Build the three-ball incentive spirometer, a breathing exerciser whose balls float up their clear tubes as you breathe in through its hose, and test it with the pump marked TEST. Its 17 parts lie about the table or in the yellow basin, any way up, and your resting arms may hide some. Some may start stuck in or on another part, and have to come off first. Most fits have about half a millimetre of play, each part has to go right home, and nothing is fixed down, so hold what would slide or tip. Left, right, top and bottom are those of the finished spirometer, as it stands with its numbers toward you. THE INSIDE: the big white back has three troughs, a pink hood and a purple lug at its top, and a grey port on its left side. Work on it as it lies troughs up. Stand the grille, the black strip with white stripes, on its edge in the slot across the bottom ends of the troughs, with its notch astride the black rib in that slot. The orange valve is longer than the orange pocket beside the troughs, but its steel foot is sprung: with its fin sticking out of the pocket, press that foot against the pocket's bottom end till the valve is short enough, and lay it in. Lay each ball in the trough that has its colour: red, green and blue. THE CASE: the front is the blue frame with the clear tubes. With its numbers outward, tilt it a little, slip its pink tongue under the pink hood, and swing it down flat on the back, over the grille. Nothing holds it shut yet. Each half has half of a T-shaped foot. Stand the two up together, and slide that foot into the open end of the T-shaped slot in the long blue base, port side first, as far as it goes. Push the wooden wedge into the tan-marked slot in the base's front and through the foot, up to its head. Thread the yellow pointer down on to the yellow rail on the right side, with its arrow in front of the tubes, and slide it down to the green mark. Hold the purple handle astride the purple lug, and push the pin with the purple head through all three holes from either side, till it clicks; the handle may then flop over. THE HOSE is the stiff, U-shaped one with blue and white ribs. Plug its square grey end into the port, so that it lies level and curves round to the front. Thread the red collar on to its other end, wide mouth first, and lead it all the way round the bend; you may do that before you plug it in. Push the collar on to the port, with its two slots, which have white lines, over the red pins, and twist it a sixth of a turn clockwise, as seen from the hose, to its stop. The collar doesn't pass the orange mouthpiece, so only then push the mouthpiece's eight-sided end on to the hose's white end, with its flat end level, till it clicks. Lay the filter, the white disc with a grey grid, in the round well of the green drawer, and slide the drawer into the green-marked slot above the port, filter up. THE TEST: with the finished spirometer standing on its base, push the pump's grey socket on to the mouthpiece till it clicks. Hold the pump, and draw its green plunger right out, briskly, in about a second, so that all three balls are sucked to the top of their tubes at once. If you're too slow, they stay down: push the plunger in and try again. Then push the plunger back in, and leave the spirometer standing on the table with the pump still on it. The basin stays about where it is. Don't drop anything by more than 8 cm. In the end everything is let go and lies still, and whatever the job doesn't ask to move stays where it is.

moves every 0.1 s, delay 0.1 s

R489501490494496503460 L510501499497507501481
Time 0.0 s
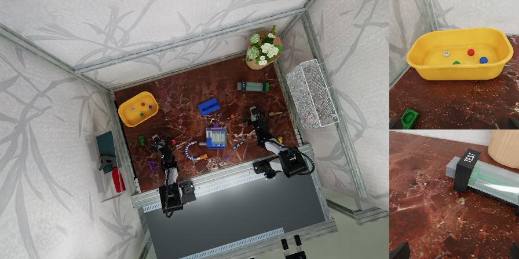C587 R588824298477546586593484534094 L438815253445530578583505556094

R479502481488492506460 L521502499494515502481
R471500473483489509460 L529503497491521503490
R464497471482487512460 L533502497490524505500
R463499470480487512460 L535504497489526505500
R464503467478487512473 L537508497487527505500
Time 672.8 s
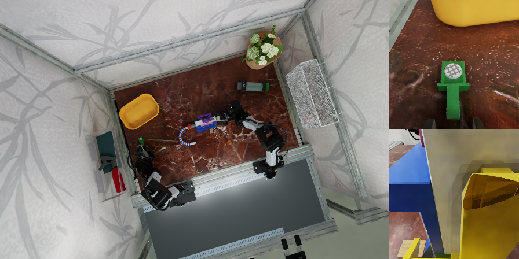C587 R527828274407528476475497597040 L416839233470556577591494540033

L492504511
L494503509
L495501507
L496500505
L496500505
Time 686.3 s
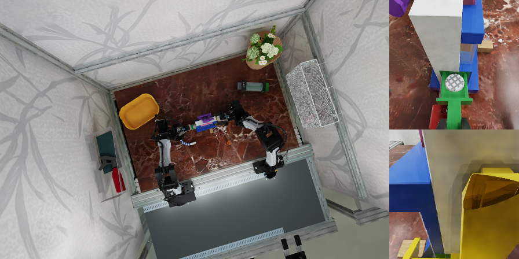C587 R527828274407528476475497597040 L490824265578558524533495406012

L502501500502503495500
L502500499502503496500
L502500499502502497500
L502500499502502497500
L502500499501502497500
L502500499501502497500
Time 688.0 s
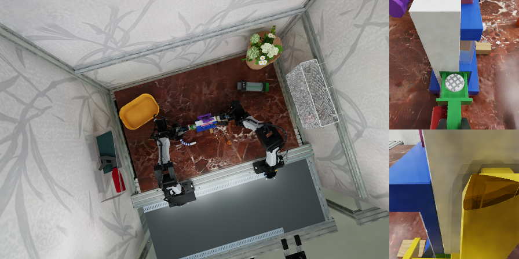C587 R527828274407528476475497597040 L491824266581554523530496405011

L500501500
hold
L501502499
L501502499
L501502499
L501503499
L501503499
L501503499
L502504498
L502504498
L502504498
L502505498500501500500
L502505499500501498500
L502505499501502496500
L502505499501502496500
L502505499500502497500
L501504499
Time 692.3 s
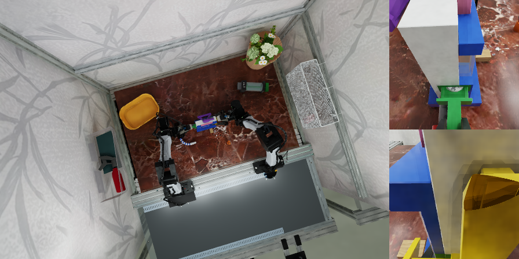C587 R527828274407529477475498597040 L495825268584550521525497403011

L500500498
L499499498498498502500
L499500497498498502500
L499500497498498502500
L499500497498498502500
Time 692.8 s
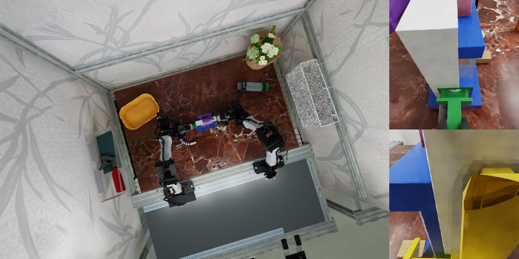C587 R527828274407529477475497597040 L495825268584549521526497403011

L499500498498499502500
L499499498
L498500498
L499500498
L499500498
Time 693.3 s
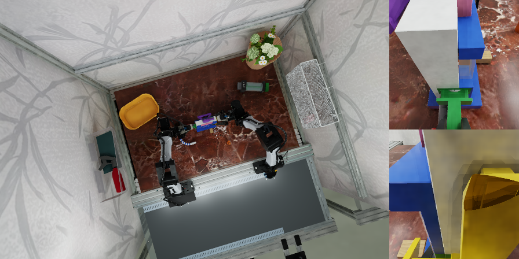C587 R527828274407529477475497597040 L495825268584550522527497404011

L499500498
L499500499
hold
hold
L502500500500500499500
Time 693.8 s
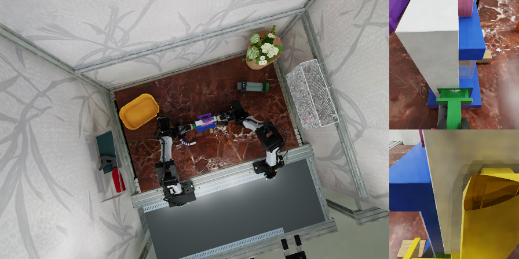C587 R527828274407528477475497597040 L495825267583551522527497404011

L505501501500501497500
L506501501500501497500
L507500502500502498500
L509500502500503499500
L510500502499502501500
L511500502500500501500
L510501502
L509501503501500498500
L511500503502501496500
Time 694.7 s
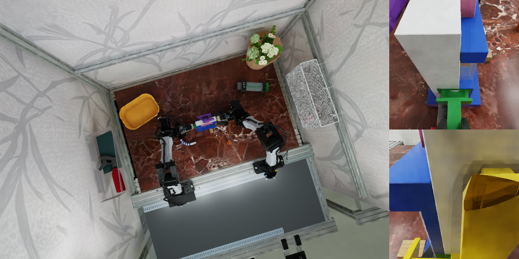C587 R527828274407528477475497597040 L495825267582553522528496404011

L513499503502502496500
L512499503502502496500
L511499503502502497500
L510499503502502497500
L510499502502502497500
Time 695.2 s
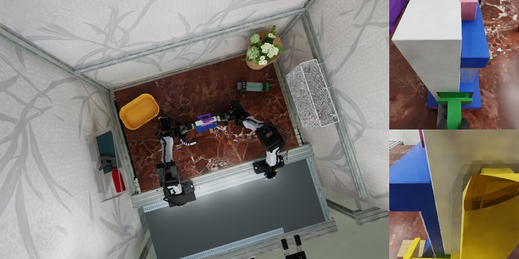C587 R527828274407528477475497597040 L496825268582553522528496404011

L509499502502502497500
L509499502502502497500
L509499502502502497500
L508499502502502497500
L508499502502502497500
L508499502502502497500
L507499502502502496500
L507499502502502496500
L507499502502502497500
L507499501502502497500
L507499501501502496500
L507499501501502496500
L507499501501502496500
L507499501502502496500
L507499501502501496500
L507499501501501496500
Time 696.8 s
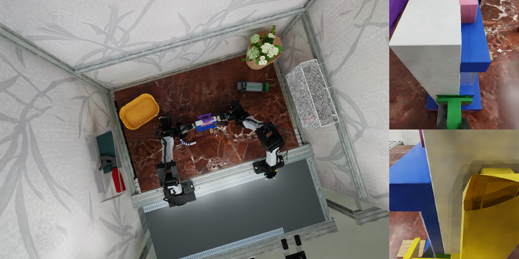C587 R527828274407528477475497597040 L497825268582553522528496404011

L506499501501502497500
L505499501501501497500
L505499501501501497500
L505499501501501497500
L505499501501501497500
L505499500500501497500
L505499500500501497500
L505499500500501497500
L505499501501501497500
L505499501501501497500
L505499501501501497500
R500500500500500500515 L503499500
R500500500500500500515 L502500500500500499500
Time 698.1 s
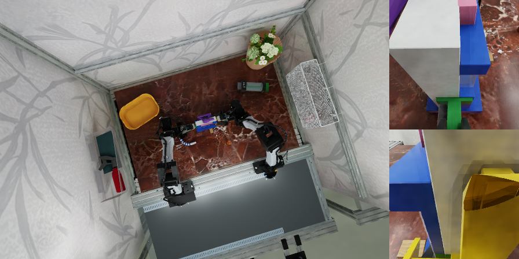C587 R527828274407529477475497597042 L498825268582553522528497404012

R500500500500500500512 L501499500500500499514
R499499498 L500499501501500499510
R499499498 L499499502501500499506
L490499504501497499500
L488499504500497499500
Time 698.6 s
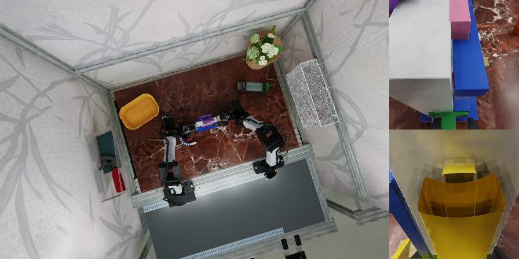C587 R527828275407529477476498597055 L501825267583553519524497403022

L490499504500497499500
R507498501 L492499503
R515496505 L494499503
R525493508 L491496501
R533489510 L487492498
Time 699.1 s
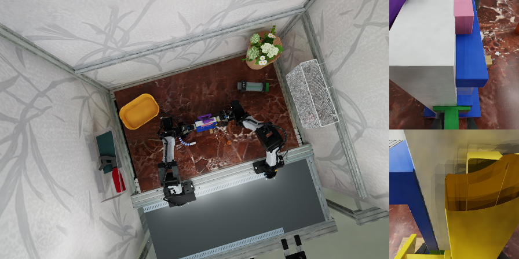C587 R528829273408530476474499597055 L499825267583552520526497404022

R539483514502501503500 L480487496
R540479515502500503500 L476482495
R543481509503500499493 L476479494
R547484504503499494493 L478479491
R541487499502499493495 L485482491
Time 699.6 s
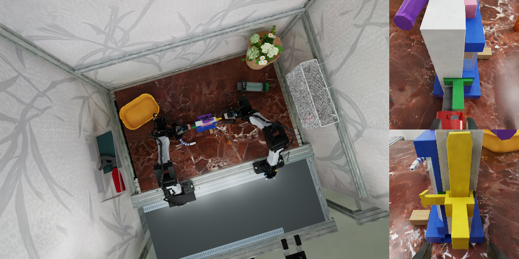C587 R541827278408533478476499597050 L490822266582552522528496404022

R541490493503500488500 L493487493
R542495488503500482500 L499490495
R543496486505501477500 L502492497
R543496486505502475500 L501493499
R539498485506502473500 L501493500
